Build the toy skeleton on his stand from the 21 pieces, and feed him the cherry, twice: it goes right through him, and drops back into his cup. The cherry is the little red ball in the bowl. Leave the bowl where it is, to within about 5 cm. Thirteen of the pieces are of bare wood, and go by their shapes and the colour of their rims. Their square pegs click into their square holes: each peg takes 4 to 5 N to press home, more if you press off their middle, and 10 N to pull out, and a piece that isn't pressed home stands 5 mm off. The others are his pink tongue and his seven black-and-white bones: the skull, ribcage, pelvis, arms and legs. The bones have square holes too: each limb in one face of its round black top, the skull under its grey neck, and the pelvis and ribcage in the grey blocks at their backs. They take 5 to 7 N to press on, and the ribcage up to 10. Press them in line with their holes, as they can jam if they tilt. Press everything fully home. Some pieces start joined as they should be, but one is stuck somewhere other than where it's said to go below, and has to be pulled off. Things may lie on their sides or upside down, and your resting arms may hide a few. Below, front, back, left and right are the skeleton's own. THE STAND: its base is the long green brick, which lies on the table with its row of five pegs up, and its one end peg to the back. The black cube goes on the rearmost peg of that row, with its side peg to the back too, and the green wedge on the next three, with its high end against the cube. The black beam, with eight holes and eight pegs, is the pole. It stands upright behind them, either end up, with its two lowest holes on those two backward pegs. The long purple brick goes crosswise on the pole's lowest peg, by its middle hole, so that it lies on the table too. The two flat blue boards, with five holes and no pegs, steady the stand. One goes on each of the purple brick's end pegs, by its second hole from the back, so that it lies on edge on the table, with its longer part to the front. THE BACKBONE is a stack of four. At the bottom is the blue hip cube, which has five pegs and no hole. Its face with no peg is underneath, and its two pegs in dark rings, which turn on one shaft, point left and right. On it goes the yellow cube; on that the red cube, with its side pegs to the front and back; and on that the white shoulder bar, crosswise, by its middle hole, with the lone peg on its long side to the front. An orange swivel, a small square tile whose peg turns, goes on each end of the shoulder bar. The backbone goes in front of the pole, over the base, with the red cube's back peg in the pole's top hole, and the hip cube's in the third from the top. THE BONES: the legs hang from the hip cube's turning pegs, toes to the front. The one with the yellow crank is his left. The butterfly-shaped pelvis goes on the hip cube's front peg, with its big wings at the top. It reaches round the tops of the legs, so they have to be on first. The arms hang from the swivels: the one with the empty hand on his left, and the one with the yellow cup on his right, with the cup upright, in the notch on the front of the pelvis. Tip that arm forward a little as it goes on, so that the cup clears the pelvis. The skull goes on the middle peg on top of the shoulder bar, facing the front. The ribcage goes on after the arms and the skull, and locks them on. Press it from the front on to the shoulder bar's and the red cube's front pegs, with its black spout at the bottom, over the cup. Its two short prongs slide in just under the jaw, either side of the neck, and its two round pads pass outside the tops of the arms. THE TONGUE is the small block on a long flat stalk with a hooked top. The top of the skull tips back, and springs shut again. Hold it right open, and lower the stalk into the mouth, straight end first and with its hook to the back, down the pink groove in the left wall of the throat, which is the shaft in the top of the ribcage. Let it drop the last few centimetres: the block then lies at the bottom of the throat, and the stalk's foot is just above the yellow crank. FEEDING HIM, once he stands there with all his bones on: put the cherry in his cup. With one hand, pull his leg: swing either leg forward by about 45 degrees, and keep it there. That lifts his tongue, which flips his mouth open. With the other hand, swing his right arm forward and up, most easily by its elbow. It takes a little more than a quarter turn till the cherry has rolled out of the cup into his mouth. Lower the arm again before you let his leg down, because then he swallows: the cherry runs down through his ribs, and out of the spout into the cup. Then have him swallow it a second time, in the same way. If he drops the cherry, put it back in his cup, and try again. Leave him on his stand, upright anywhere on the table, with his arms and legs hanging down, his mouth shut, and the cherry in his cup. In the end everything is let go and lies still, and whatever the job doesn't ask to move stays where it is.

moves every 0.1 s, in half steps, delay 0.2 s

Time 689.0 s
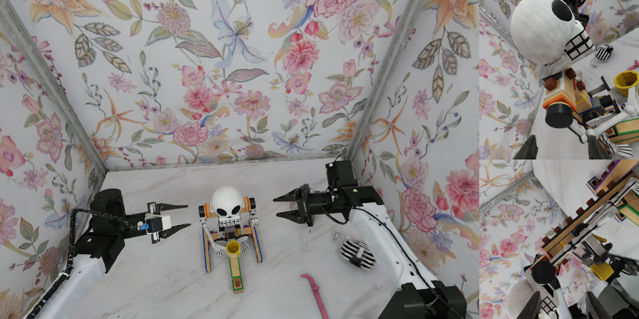C546 R525652346414545523523575438039 L465647340593516532517559421046

R594566496528522440500 L492504503494498500500
R598564496526522437500 L492506503494498500500
R601560494526522435500 L492506503494498500500
R605560492524520435500 L492506505494498502500
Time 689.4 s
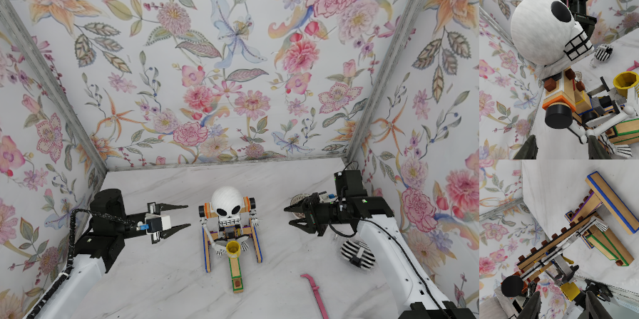C546 R534662344428561534538575446039 L465647340593516532517559421046

R609558493522520435500 L492506505494496502500
R613556491520520435500 L492504505494496502500
R615554489518520433500 L492502505
R615548487516518433500 L492502507
